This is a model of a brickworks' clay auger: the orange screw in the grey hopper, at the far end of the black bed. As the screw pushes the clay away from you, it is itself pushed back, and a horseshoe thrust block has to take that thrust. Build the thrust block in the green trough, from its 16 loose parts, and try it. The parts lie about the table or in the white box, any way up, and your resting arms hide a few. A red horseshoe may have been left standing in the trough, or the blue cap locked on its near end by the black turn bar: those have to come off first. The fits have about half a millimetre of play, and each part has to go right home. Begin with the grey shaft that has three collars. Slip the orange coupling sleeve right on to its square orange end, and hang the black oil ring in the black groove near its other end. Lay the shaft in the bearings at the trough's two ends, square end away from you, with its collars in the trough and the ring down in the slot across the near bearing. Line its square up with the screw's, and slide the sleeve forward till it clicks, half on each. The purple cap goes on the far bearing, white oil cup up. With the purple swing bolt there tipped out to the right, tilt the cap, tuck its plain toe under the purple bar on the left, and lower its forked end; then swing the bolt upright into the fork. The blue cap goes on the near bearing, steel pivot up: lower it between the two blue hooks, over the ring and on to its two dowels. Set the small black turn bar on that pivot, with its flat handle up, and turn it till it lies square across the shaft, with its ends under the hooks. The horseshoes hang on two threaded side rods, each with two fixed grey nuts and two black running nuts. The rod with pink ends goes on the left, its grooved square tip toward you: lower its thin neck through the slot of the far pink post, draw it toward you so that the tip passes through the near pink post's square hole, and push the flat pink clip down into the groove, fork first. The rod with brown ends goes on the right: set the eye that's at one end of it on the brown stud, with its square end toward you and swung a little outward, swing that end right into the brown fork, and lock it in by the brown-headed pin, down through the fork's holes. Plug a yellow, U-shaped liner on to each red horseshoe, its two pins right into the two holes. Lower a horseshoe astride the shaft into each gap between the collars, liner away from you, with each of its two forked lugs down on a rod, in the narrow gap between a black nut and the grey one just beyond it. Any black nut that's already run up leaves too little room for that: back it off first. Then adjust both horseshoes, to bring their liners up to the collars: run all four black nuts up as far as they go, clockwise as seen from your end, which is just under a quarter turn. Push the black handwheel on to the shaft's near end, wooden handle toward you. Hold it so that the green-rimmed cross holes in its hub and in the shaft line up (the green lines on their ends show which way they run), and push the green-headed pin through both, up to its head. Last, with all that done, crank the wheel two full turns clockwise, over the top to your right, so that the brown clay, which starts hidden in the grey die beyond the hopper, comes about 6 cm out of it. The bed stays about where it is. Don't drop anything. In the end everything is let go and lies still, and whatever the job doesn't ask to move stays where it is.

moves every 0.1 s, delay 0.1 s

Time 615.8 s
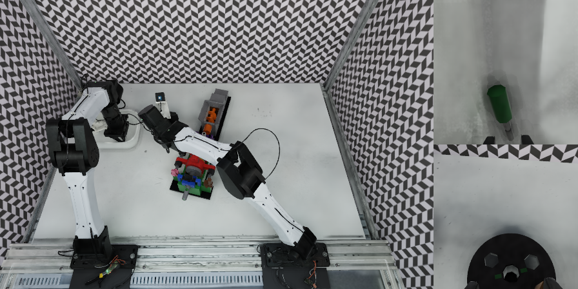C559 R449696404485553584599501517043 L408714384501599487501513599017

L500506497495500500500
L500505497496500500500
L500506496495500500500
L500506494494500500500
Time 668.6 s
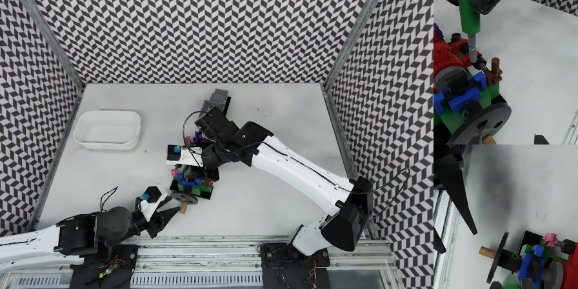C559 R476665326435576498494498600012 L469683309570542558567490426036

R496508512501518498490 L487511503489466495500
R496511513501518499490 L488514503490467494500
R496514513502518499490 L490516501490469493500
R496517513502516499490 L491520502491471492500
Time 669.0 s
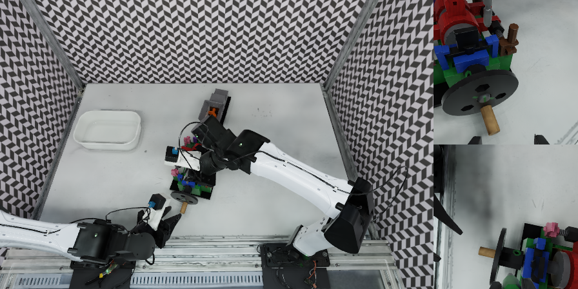C559 R476671326439579505508500600012 L467692306552551568584485447036

R495515513503515500490 L493520502492474492500
R494512514504513501490 L494517502493477492500
R495505513504510502490 L497505503496483492500
R495501512504507502490 L500502504498488492500
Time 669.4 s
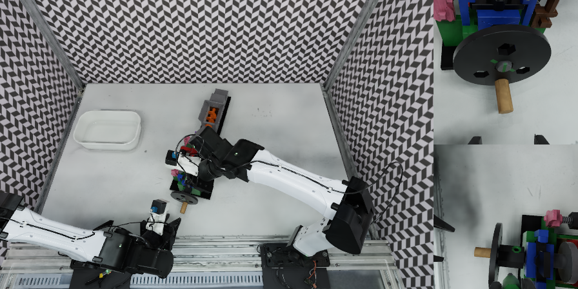C559 R475677327441580509517501599012 L466700306540556572592480465036

R495499511504504503490 L501502506499491494500
R495501509504503502490 L501505506500492496500
R496502508503502501490 L501507506501494498500
R496501508503502501490 L499507507501494499500
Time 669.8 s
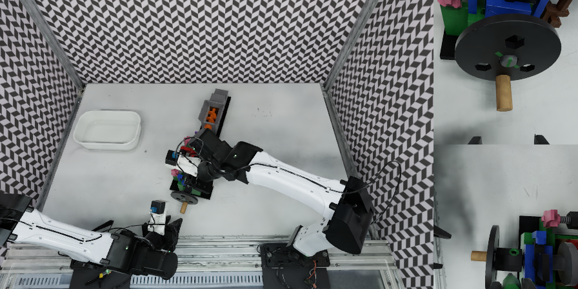C559 R475678327440580510518501598012 L467702306538557573592475470036

R496502508503502501490 L498507507501495499500
R496503507503502501490 L498508506501495500500
R496504507502502501490 L498509505501496500500
R496503507502502501490 L498508505501496501500
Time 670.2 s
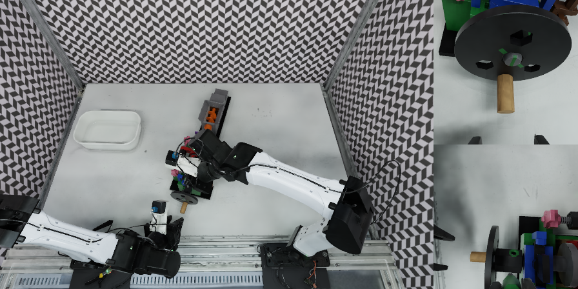C559 R475679327440580510518501598012 L467705307537557574593474473036

R496501507503502501490 L497505505501497500500
R496501507502502501490 L497502504
R496501507 L496501503
R496500507 L496501503
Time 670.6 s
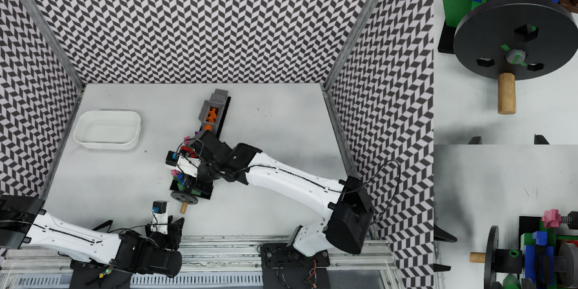C559 R475679328440579511519501598012 L468706307537556574593473474036

R496500507 L496501503501498502500
R497501506 L496501503501498502500
R498502505 L496501503502499502500
R499502504 L497500502
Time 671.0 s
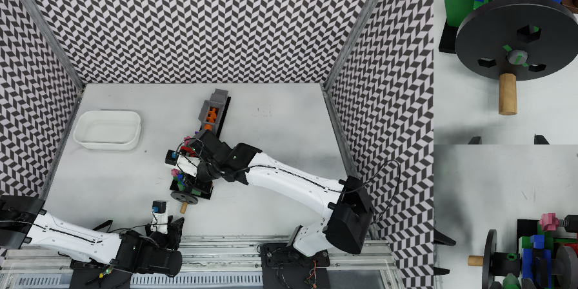C559 R474678329439578512520500598012 L467706307536557574593473475036

R500503503 L498499502
R500501501 L498499502
hold
hold
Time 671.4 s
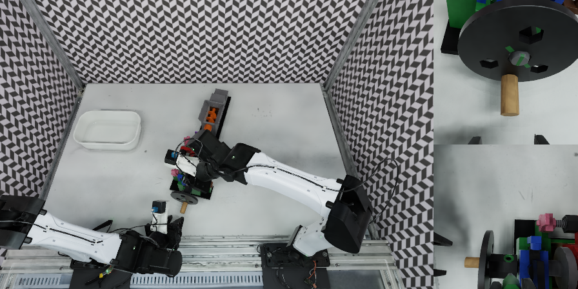C559 R474679329440579513520499598012 L467706308536556575593473475036

hold
hold
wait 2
L503505506
L506510512500502501500
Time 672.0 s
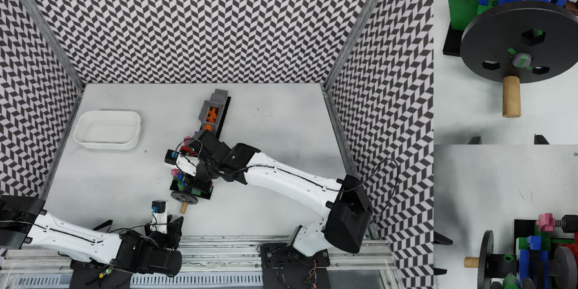C559 R474679329440579513520499598012 L466707310534555576594476476036

L507509510
L513507507498504498500
L518505504498504495500
L517506506498504495500
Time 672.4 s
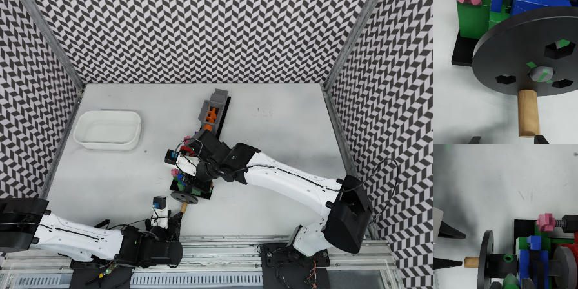C559 R474679329440579513520499598012 L466709314532555577595478477036

L515505503498504496500
L512506504497503497500
L510508506497502498500
L508508505497501498500
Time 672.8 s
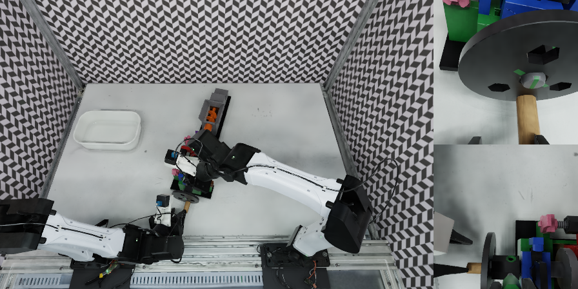C559 R474679329440579513520499598012 L469709316536553577593475474036

L507508505497501498500
L505508506497500498500
L504509506497500499500
L503509504497500500500
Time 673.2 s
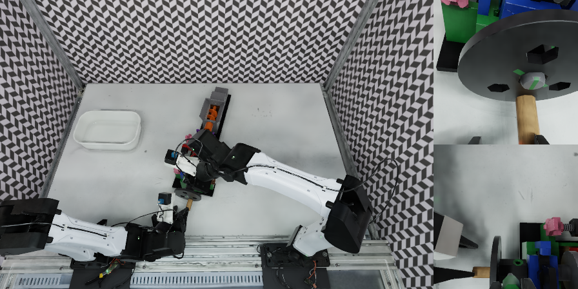C559 R474679329440579513520499598012 L471709317536551578593473475036

L501508502497501501500
L500508501497501501500
L499508501497501501500
L499509501496501501500
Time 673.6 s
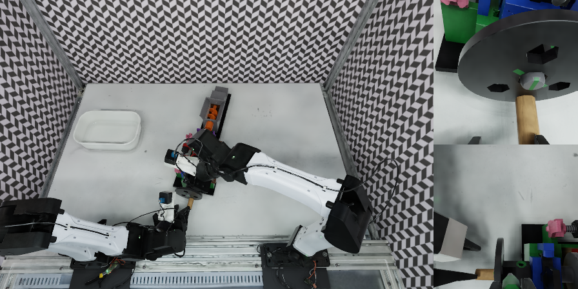C559 R474679329440579513520499598012 L471709317537551578593472474036

L499508501496500501500
L499508500496500502500
L499508500497500502500
L499508500497500502500
L499506501498500501514
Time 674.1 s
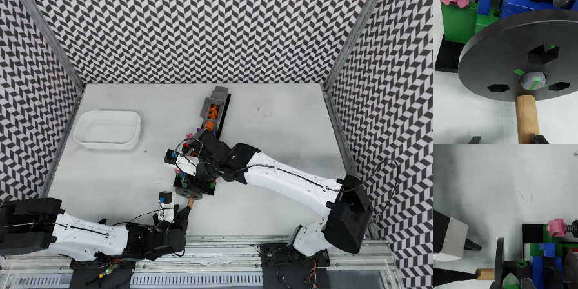C559 R474679329440579513520499598012 L471709318537551578592472474036

L499503501499500501514
L500501500499500500507
L501498499500500500500
L500497497
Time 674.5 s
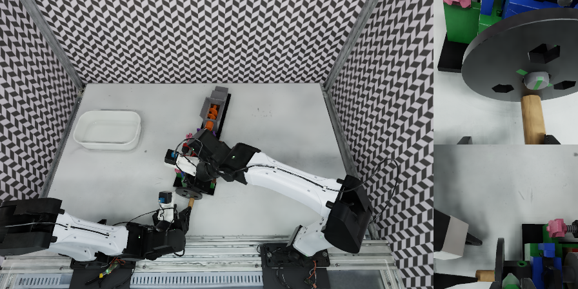C559 R474679329440579513520499598012 L471709318536551578593473475049

L499496495
L499494493
L500493492
L503492494499500496500
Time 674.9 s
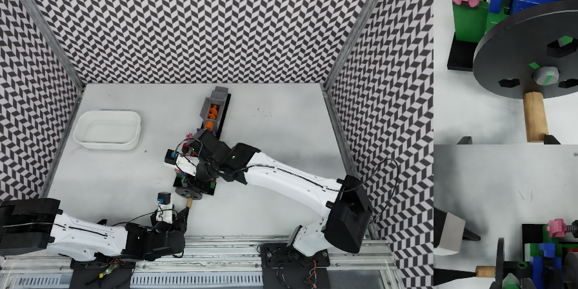C559 R474679329440579513520499598012 L468710317534552579594477475049

L505492496499500496500
L507493497499500495500
L508492497499500495500
L509492497499500494500
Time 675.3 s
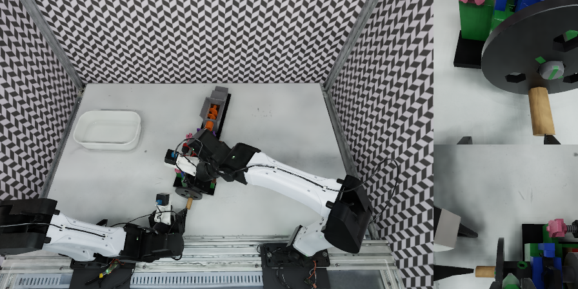C559 R474679329440579513520499598012 L467710317533552579594478475049

L510492497499501494500
L509492498499501495500
L508493498499500496500
L506496499499500497500
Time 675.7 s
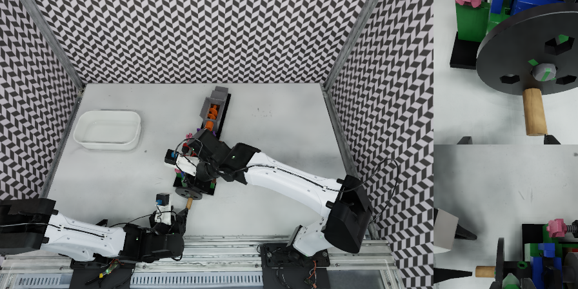C559 R474679329440579513520499598012 L469708316535551579593474475049

L503499499
L499502500
L499502500
L499502500
L499502500
L499502500
L499502500
L499502499
L499502499
L499502499
L499502500
L499502500
L499502500
L499502499
L499502499
L499502500
R503501501500499500490 L502503501
R505501502499498499490 L504504502498499502500
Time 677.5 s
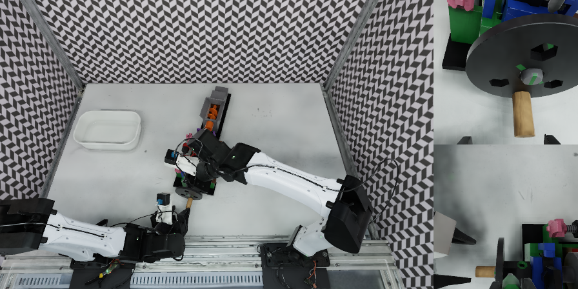C559 R474679329440579513520499598012 L470707316536551578593473475049

R507502502498497499490 L506504502498499502500
R507502503499496499490 L509501502497499501500
R508502505499497499490 L513498502497499500500
R506502504499497499490 L511496501497499499500
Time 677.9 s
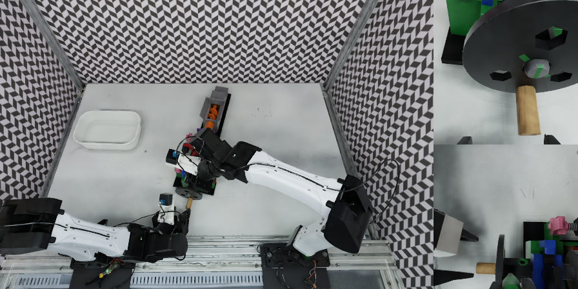C559 R475679330440579511518501598012 L471710316534554577594475476049

R504500505501498499490 L509496501
R502500507 L508495501
R502501506 L507495501
R502502506 L506495501
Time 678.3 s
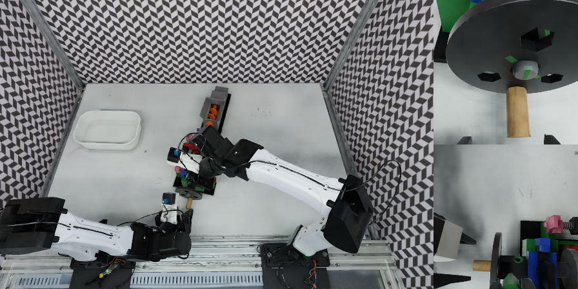C559 R476678331440579511517500598012 L473710316534555576594475476049

R502504503 L504496502
R502503502 L504496502
R502503502 L504496502
R502503502 L504496501
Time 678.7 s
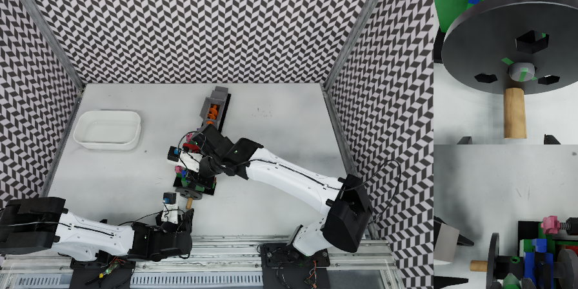C559 R476678331440579511517499599012 L473709316534555576594474477049

R501503502 L502498501
R501502501
hold
hold
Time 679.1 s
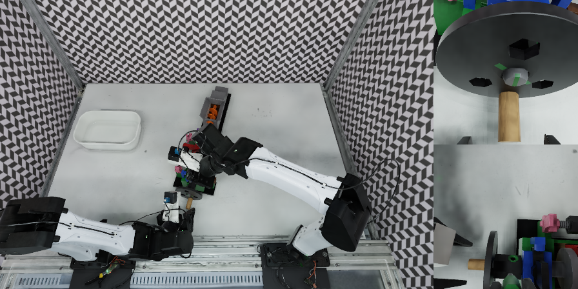C559 R476679332441580510516500599012 L474709316534555576594474477049

hold
L501501502500499501490
L501502504500499501490
L502503505500499500495
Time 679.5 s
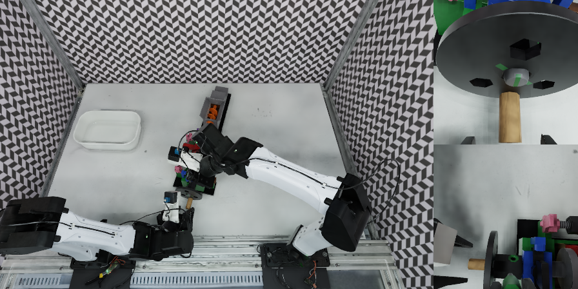C559 R476679332440580510516500599012 L474709317532556577594475478040

L503503505
L505503505
L505503505
L505503505
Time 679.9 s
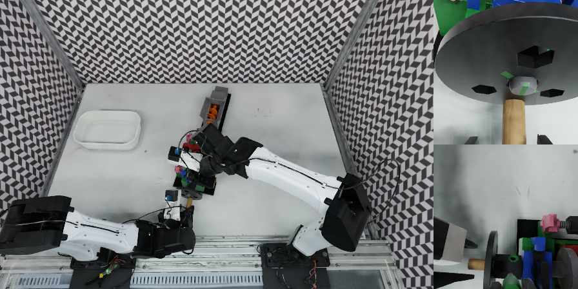C559 R476679332440580510516500599012 L474710319531556577595475480040

L504503505
L504504505
L503505505
L502504503
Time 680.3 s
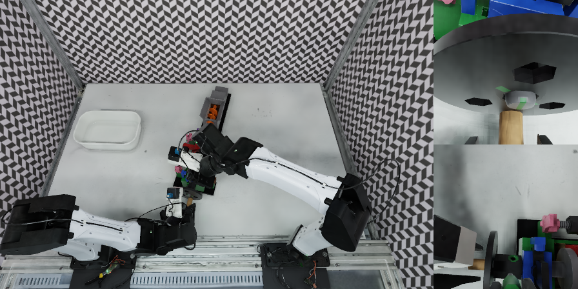C559 R476679332440580510516500599012 L476711321532556577594474480040

L501503501
L499502499
L498503499
L498503499
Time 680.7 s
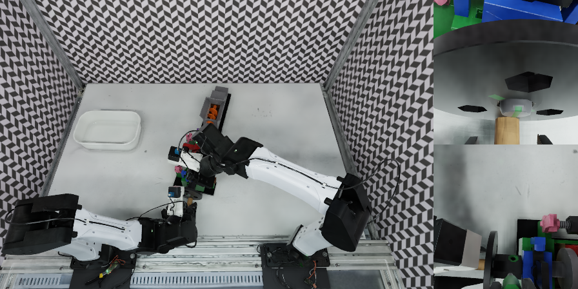C559 R476679332440580510516500599012 L476711321532555577594473480040

L497503499
L498503499
hold
hold
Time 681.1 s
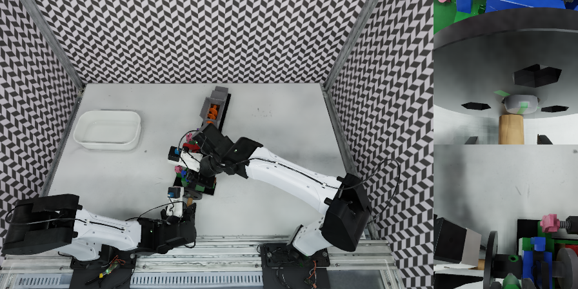C559 R476679332440580510516500599012 L476712321533555577594474479040

hold
hold
hold
L499500500501500501460
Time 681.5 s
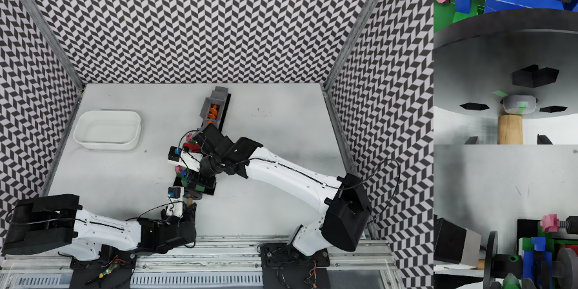C559 R476679332440580510516500599012 L476712321533555577594474478028

L499500500501500501460
L500500500501500501483
L499500500500500500484
L499500501500500500484
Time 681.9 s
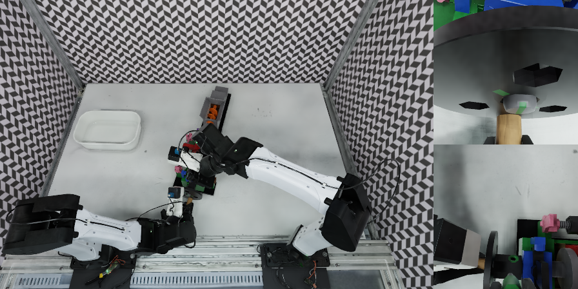C559 R476679332440580510516500599012 L476712321533555577594474478016

hold
hold
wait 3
L497498500
L494497500500500499490
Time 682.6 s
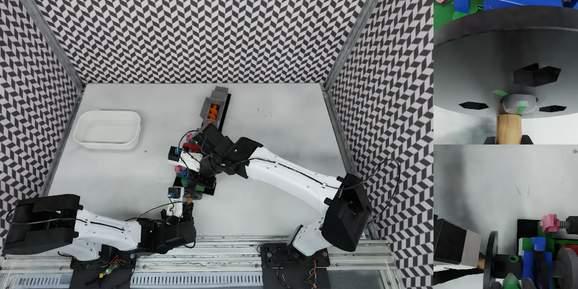C559 R476679332440580510516500599012 L476712321533555577594474478016

L493496500
L493496501
L493496502
L493497502
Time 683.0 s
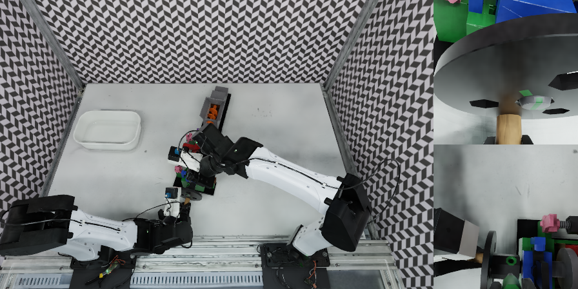C559 R476679332440580510516500599012 L473712321533555577594475478016

L492498501500499500490
L494499501
L493498501
L491497501
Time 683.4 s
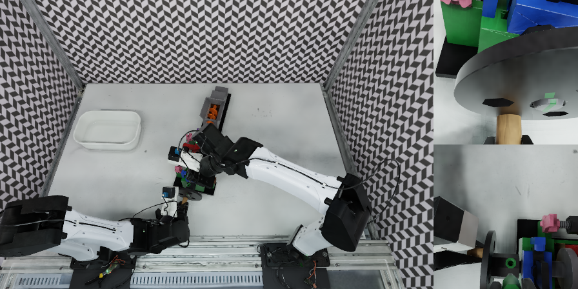C559 R476679332440580510516500599012 L471711321533555577594474478016

L490496501
L491496501
L494496502
L496496502
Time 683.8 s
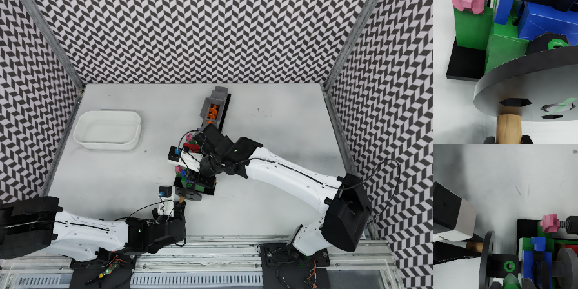C559 R476679332440580510516500599012 L469710322533554577594474478017

L497498501
L498498501
hold
hold
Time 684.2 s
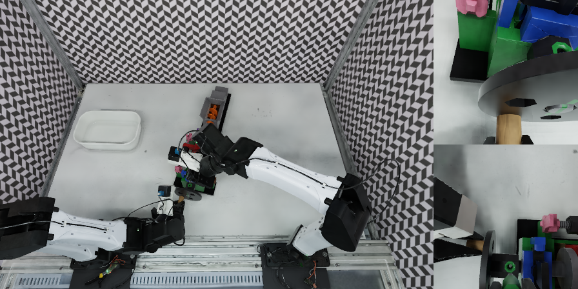C559 R476679332440580510516500599012 L469710322533555577594475478017

hold
hold
hold
hold
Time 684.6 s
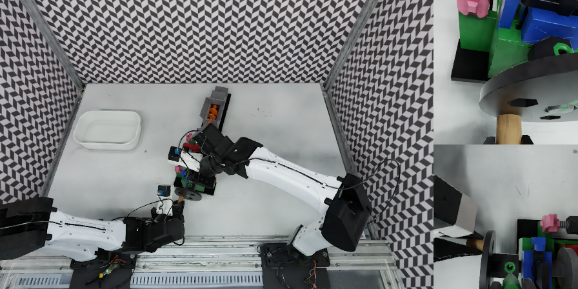C559 R476679332440580510516500599012 L468709322533555577594474478017

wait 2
L500500501
L501500502
L501499503
L501499503
L501500502
hold
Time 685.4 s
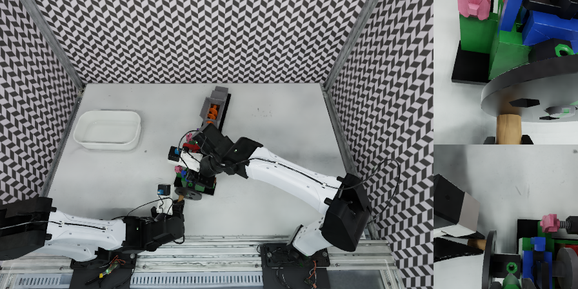C559 R476679332440580510516500599012 L468709323533555577594474478017

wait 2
R498502501501500501490
R497505502
R496505503
R495504504
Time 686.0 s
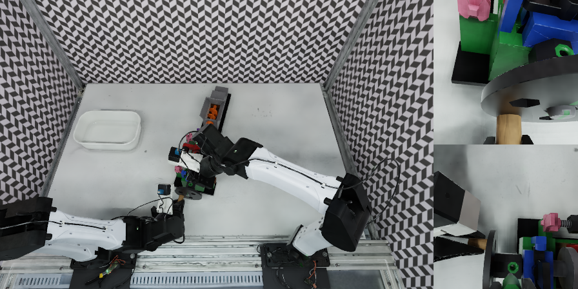C559 R476680332441580510516500599012 L469709323532555577594474479017

R494505505501501501490
R494508505
R495510504
R496512503
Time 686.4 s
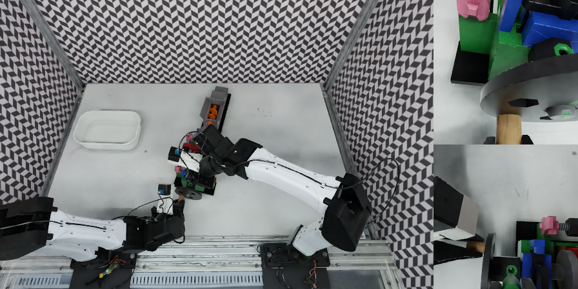C559 R476680332439579511516499599012 L469709323532555577594474478017

R497514503
R497513503
R497512502
R497509503
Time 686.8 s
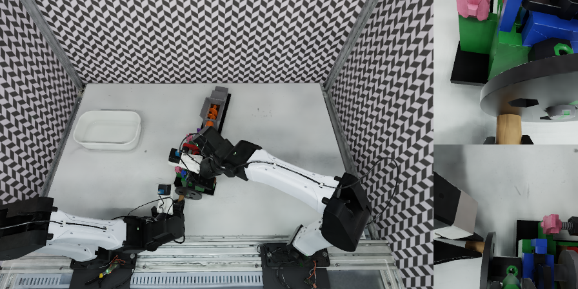C559 R476682332440579511516499599012 L469709323532555577594474478017

R497509503
R497507503
R497507503
R497507503
